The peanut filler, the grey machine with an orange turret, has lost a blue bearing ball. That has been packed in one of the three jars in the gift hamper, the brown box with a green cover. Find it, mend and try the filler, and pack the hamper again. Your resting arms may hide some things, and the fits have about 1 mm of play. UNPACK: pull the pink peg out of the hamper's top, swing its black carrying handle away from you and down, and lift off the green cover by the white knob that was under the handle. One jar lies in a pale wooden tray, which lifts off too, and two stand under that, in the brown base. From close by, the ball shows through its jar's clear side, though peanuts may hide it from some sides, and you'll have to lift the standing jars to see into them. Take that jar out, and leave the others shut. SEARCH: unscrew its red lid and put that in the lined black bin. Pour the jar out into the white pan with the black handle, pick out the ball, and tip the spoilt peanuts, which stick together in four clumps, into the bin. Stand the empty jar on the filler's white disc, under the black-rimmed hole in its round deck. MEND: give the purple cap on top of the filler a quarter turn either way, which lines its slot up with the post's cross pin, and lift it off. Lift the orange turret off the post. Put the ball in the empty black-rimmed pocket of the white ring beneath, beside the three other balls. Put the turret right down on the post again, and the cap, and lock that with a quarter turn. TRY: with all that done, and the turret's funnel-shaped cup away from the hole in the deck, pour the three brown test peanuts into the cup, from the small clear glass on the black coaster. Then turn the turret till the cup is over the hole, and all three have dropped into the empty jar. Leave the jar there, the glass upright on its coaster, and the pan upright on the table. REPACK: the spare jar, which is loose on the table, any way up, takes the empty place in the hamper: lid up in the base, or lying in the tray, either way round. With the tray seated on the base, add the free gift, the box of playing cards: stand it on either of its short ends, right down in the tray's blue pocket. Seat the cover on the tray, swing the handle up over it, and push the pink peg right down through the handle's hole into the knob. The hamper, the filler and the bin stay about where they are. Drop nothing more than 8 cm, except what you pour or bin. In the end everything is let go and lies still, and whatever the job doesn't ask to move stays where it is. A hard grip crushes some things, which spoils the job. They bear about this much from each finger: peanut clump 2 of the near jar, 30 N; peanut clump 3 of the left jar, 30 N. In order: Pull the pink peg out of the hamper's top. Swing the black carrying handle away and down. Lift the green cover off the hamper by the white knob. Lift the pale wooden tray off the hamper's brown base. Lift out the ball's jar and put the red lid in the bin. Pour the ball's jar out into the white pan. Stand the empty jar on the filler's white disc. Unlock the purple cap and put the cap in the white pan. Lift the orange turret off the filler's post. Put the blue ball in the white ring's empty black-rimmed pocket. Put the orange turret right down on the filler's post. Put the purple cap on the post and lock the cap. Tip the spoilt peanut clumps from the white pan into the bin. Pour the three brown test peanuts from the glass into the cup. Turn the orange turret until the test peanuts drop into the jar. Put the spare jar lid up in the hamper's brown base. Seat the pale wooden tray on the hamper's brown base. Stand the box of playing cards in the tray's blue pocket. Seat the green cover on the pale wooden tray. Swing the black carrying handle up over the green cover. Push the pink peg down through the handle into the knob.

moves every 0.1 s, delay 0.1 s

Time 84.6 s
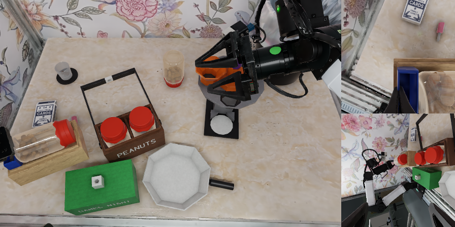C560 R513594329406534499534594502088 L396636304485595528591503541003

L498510522514503502498
L498504522514502503498
L497502522514501503498
L498504520514501502498
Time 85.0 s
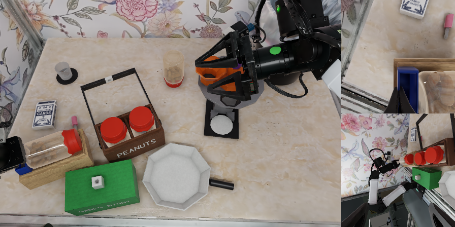C560 R513594329406534499534594502088 L396647304486595529592502538003

L499506518512501502498
L499502519512501502498
L498498520513501502498
L498493520513501502498
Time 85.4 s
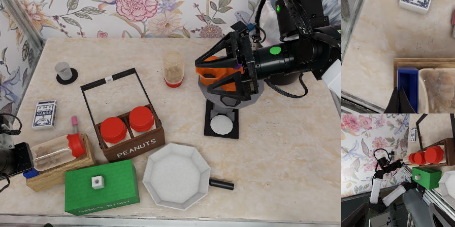C560 R513594329406534499534594502088 L396655304486594530593502538003

L498494518511501502498
L498494515509500502498
L498496514508500502498
L497498512507500502498
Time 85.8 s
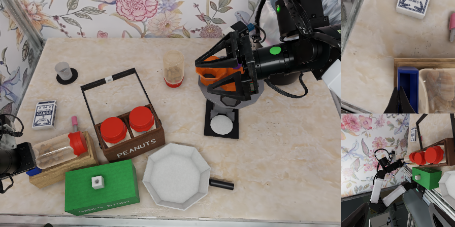C560 R513594329406534499534594502088 L396657307486593535593500537003

L498500510506500502498
L498499509505500502498
L498500508505499501498
L498501507504499501498
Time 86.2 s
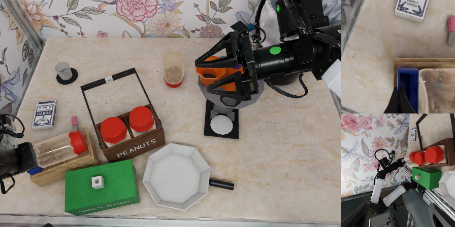C560 R513594329406534499534594502088 L396657308486592537593500537003

L498500507503499501498
L498500506
L499500505
L499500506
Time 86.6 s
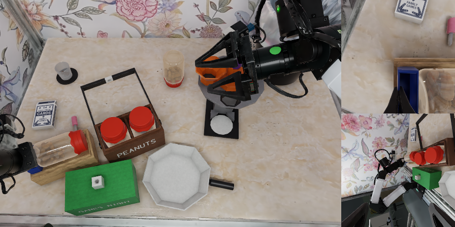C560 R513594329406534499534594502088 L396657308486591538593499537003

L499500506
L499500505
L499500504
L500500504
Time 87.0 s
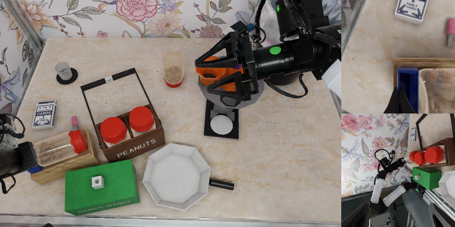C560 R513594329406534499534594502088 L396658309485591539593499536003

L500500504
L499500503
L499499502
hold
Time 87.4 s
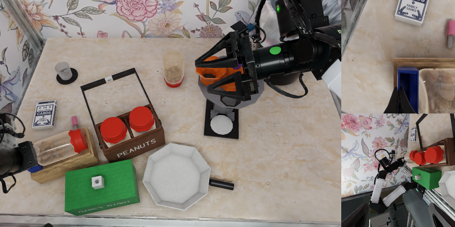C560 R513594329406534499534594502088 L395658309485591540593499537003

hold
hold
hold
hold
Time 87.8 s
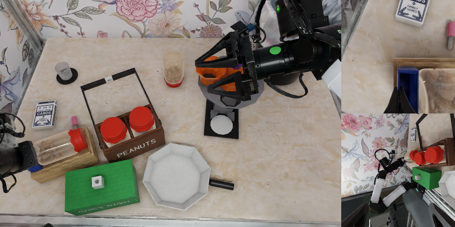C560 R513594329406534499534594502088 L395658309485591540593499538003

R496505500502499498492 L500499500500500500514
R492509500505498496491 L500499500500500500513
R487517501510497492495 L500499500500501500510
R481524501516495488500 L501497499
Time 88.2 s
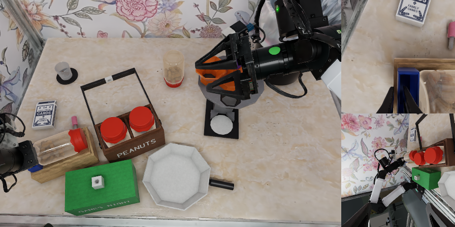C560 R511595329407536499536593505080 L395658310485591539592499538015

R480527501520494485500 L502487496
R481528504522493483500 L504476493
R483528506524494483500 L505466491
R483528507525493483500 L505460491
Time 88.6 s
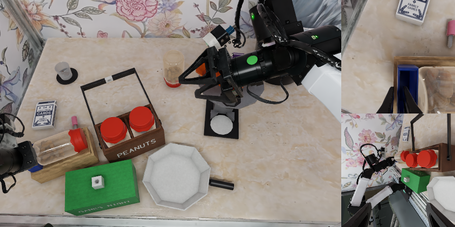C560 R505602328412547498546587520080 L396656309485591539592499538015

R482526507526493483500 L504472491
R481527508527492483500 L505486491
R480530509526492483500 L504496492497501499500
R479532510526492483500 L503496494
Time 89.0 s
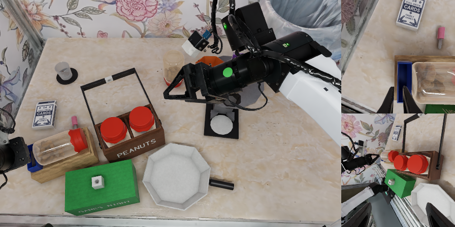C560 R498609327420560502555572542080 L396648307484590541592499538015

R480533510525493482500 L501495497
R480532510525493482500 L501494498
R481530510525493482500 L501493499
R482528511525493482500 L500494500
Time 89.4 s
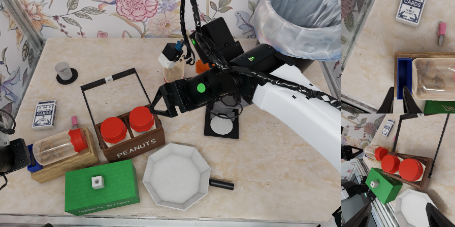C560 R489620327432573509561549563080 L397648306485591539592499538015

R483526511525493482500 L500496500
R485524511525494483500
R491516511519496487500
R493514511517497489500
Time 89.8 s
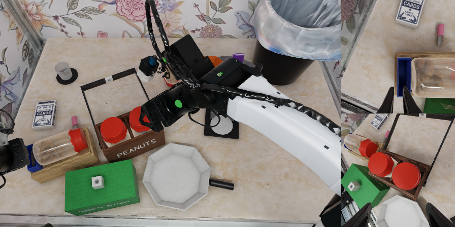C560 R483628327443580518560525576080 L397647306485591539593499537015

R494512512516497491500
R492512511515497492500
R491512508513497493500
R493509507510498494500
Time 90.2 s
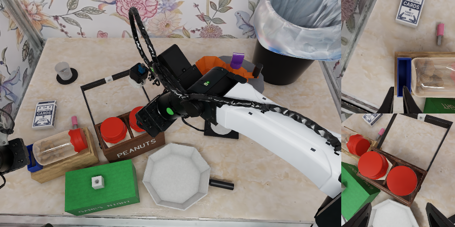C560 R481631329448581525559513580080 L397647306485591539593499537015

R495508508509499495500
R496508507508499495500
R495508507508499496500
R494510506507498496500
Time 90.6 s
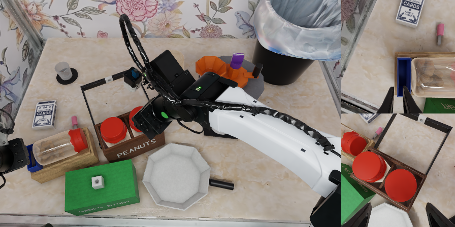C560 R479633330450582529558506581080 L397647306485591539593499537015

R495508505506499496500
R497505504505499497500
R498502504504500498500
R499500503503500499500
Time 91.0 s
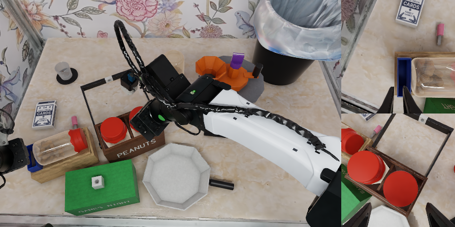C560 R478635330452582531556502583080 L397647306485591539593499537015

R499501503
R499501503
R499501502
R499502501
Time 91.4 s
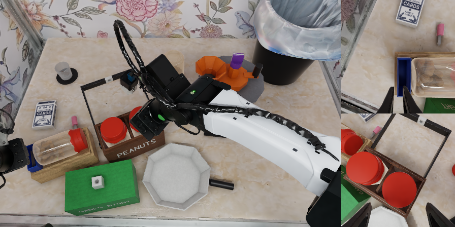C560 R478635331452581533557500582080 L397647306485591539593499537015

hold
hold
hold
hold
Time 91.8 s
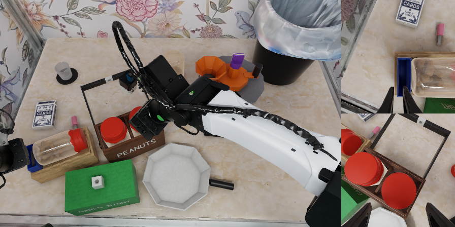C560 R478635331452582533556499583080 L397647306485591539593499537015

hold
R497506502
R493512505
R491516506
R491516506
R492512505
R492507505
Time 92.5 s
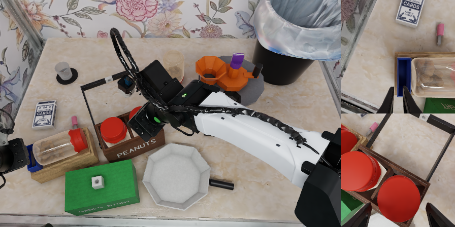C560 R476641333453582532556500583080 L397647306485591539593499537015

R493505505
R495503504
R495503504
R495503504
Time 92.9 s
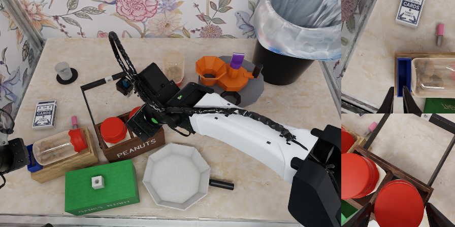C560 R474644334453582532556500583080 L397647306485591540593499537015

R494504504
R496502503
R497499502
R498496501
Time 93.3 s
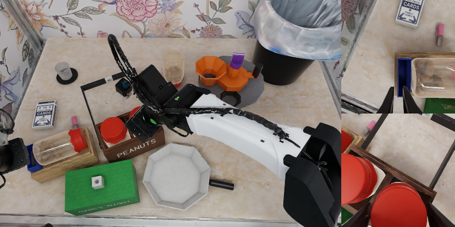C560 R473646334453582532556499583080 L397647306485591540593499537015

R498496501
R498496501500501501491
R499496501500501501491
R499496501500501501482
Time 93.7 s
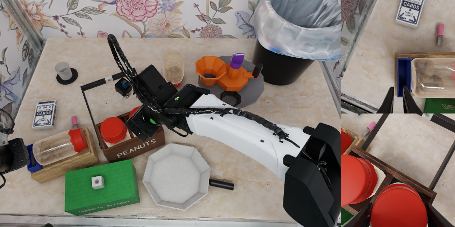C560 R473646334453582532556499583071 L397647306485591540593499537015

R499496501500501501482
R499496501500501500482
R499496501500501501482
R499496501501500500491
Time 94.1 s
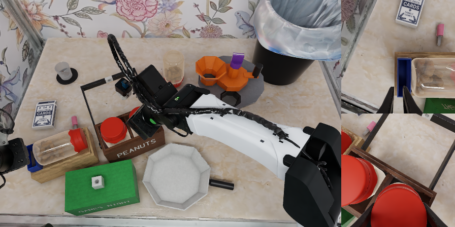C560 R473646334453582533557499582065 L397647306485591540593499537015

R499497501501500501491
R499497501501500501491
R499497501
R499497501
R499497501
R499497501
R499497501
R499497501
R499497501
R499497500
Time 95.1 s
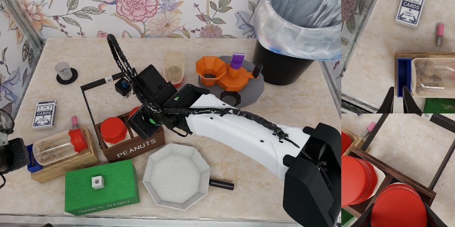C560 R473645335453582533557499582065 L397647306485591540593499537015

R499498500
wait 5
R500494500 L503497500503503499500
R500490500 L506494500505506499500
R501478500 L511489501510512500500
R501468500 L516485501515517500500
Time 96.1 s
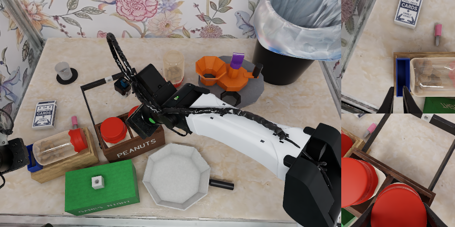C560 R473644335453582533557499582065 L397645307486589543594498534015

R501458499 L520485502517520500500
R502453499 L523489503517521500500
R502464499 L520496504512517499500
R502465499 L521494505512518500540
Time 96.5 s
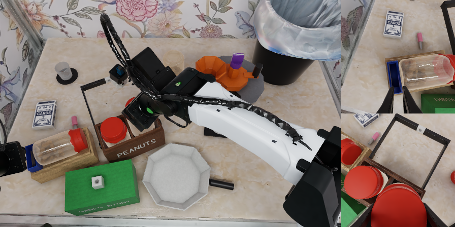C560 R473632335453582533557499582065 L401640307492581559598495520015

R502466499 L523491506514519500540
R502465499 L526487507518520501540
R502472500 L528485508520521501540
R506488497495502496490 L529485508520522501532
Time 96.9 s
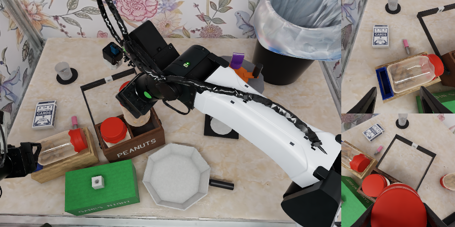C560 R471612336448576538557498582065 L408635309503569572600495501083

R509501495492503495490 L529484509520523502512
R514505493490506497490 L529484508520523502500
R517502492489508501490 L530485508520524503500
R519497491488512506490 L530485507520524504500
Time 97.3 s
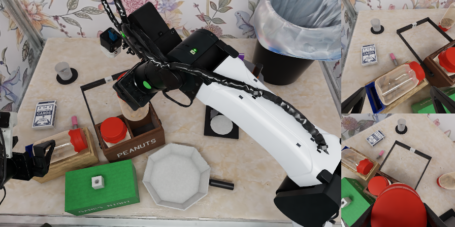C560 R473609334449578536560502580065 L415630311517555582598499480095

R521490489488514511490 L530485506520524504500
R520485487488516516490 L529486504520524505500
R515481489489517521490 L530487503520525505500
R507483490489518523490 L530488501520525506500
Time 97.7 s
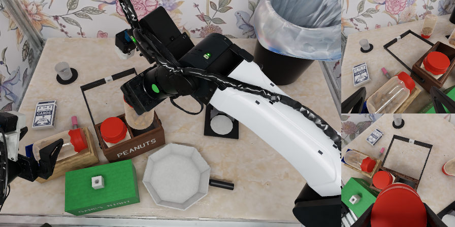C560 R479607330447577536570516570065 L422625313532541585592508462095

R501487491489517524490 L530489500520526507500
R496491492489517524490 L529490498520526507500
R493492491489517524490 L529491497520526507500
R492492491489517524490 L528494495519526507500
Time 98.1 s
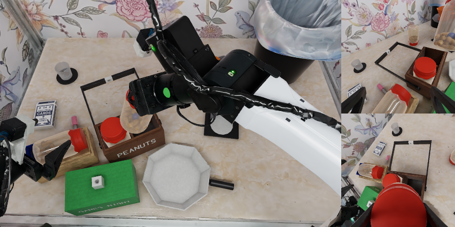C560 R480606327440570539576534556065 L428622313546530584583520448095

R490491490490516525490 L527496495518526507500
R490492491490517525490 L527498494518526507500
R490493493490518525490 L527499493518526507500
R491495495491519524490 L527500492518526507500
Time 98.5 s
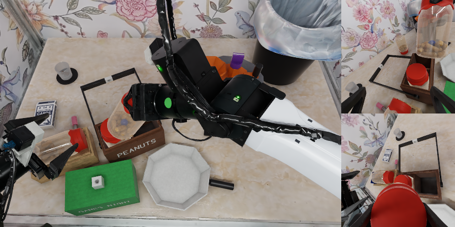C560 R478606323433561541574555539065 L435620313562521575567535435095

R493497497491519524490 L526500492518526507500
R495499498492519523490 L526502493518524506500
R496498500493518522490 L525502493517522505500
R497496502495516519490 L521502493515518504500
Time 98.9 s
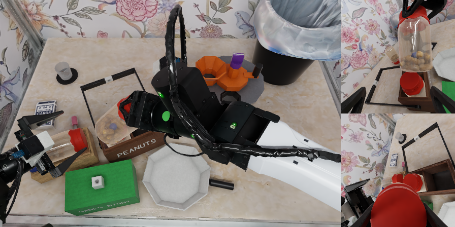C560 R476610320429552548566573518065 L443620313579515560546551427095

R498496503496514516490 L517501494512514502500
R499497503497512514490 L513503495509511501500
R500499502498510512490 L512504496506509500500
R501500501498509511490 L510504496505508500500
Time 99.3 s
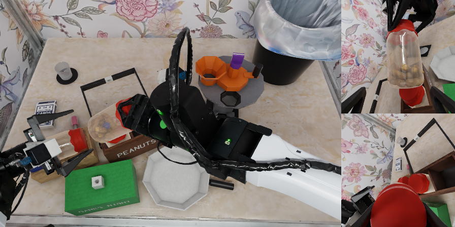C560 R475611319429546553558581507065 L447619313584511553537560429095

R502500501499508510490 L508505496503506499500
R502500500499507509490 L505506495501504499500
R502498501500505507490 L504506494499503498500
R502496502501504505490 L503506494498503498500
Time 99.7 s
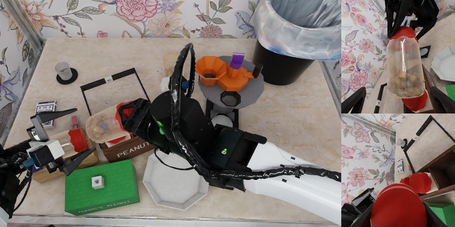C560 R474613319429543556553585502065 L448618313586510551534564431095

R503495502501503504490 L503507494497503498500
R503497502501502503490 L503507494497503498500
R504498501 L503507495497502498500
R504499501 L502506496497502498500
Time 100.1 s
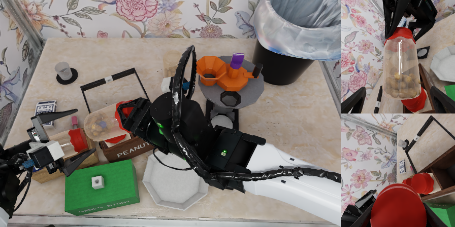C560 R474612319429541557551586501065 L448619312587509549533563430095

R503499501 L501504498
R502498501 L501500499
R501498501
hold
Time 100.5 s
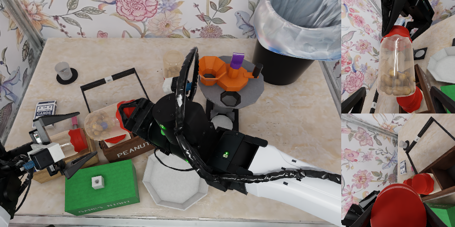C560 R475612319429540558550587502065 L448620312587509548533562429095

hold
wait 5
L504500503
L508500506
L514501512
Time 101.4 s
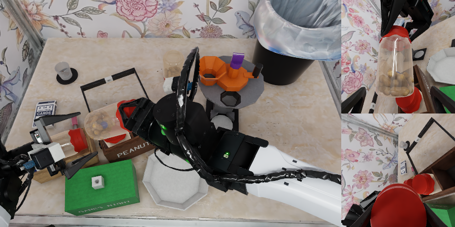C560 R475611319429539558549587502065 L450620311588509547532561427095

L515500516502497501500
L513499519503496501500
L505497517504494501500
L503495516504494501500
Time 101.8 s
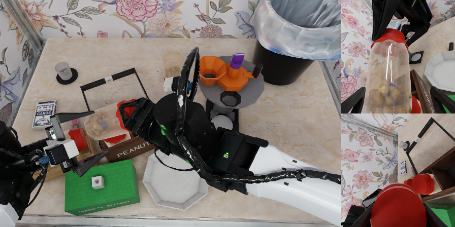C560 R475611319429540558550587502065 L456621313590510543530559425095

L503496514503495501500
L505496512503496501500
L505497512503496501500
L504495512504496501500
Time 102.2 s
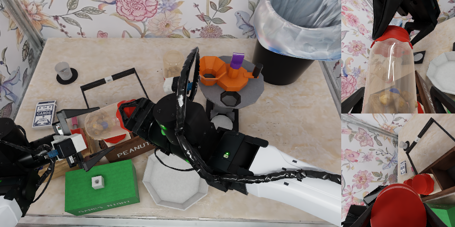C560 R475611319429540558550587502065 L459622316589511544531558425095

L501495510504496501500
L501495510504496501500
L502494510505496500500
L501494509504497500500
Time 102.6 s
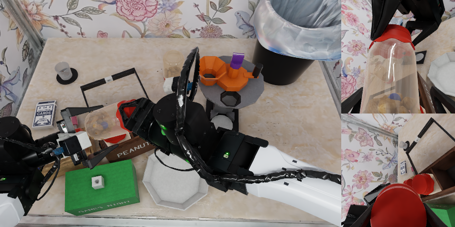C560 R475611319429540558550587502065 L460622317589511545531559425095

L499494508504497500500
L497495506504497501500
L498495506504497501500
L498495505504497501460
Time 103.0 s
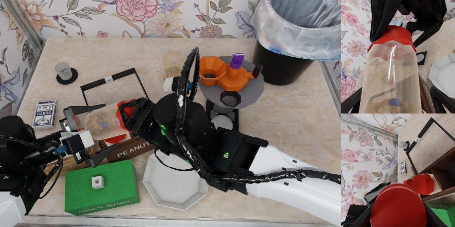C560 R475611319429540558550587502065 L461622318589510545531559425095

L498495505504497501460
L498495503503498501460
R499498501 L499496502503499500460
R500498501 L499496502503499500460
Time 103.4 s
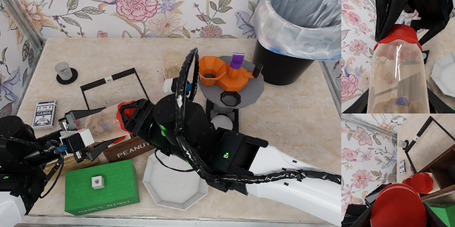C560 R475612319429541557550586501065 L461622319588510547533559426071

R500498501 L500496502503499500460
L500497501
L500498501
hold
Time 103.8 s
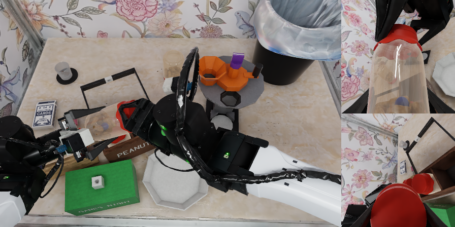C560 R475611319429540558550586503065 L460621319587509548533561428071

hold
hold
hold
R500502500501500500490
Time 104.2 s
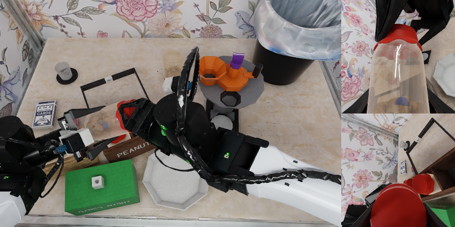C560 R475611319429539558550586503065 L461621319587509548533561428071

R500502500503499500490
R500501501508496500490
R499500501513493500490
R498500499517490499490
